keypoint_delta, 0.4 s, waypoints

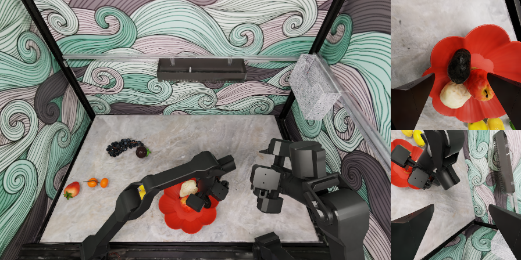R 184 513 293, -30 65 70, 19 -68 71, 86. L 37 797 334, 0 100 0, -54 0 -84, 84. Camera 894, 0 76 65, 100 0 0

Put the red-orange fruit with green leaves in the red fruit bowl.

R500500500501497503499503496 L411498592539500489463500510
